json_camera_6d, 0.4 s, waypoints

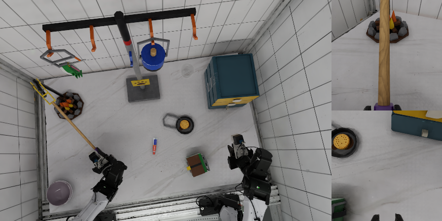R 286 159 960, -21 -44 87, 95 -30 7, 17. L -326 192 1043, -60 -64 47, 78 -61 16, 20. Camera 1164, 0 -19 -98
{"right": {"position": [0.286, 0.159, 0.960], "rotation": [-0.232, -0.842, -0.487, 0.950, -0.305, 0.075], "gripper": 0.017}, "left": {"position": [-0.326, 0.192, 1.043], "rotation": [-0.188, -0.463, -0.866, 0.778, -0.609, 0.157], "gripper": 0.020}}

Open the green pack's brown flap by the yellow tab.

{"right": {"position": [0.286, 0.159, 0.960], "rotation": [-0.232, -0.842, -0.486, 0.950, -0.304, 0.075], "gripper": 0.017}, "left": {"position": [-0.322, 0.196, 1.047], "rotation": [-0.194, -0.480, -0.855, 0.792, -0.591, 0.152], "gripper": 0.009}}
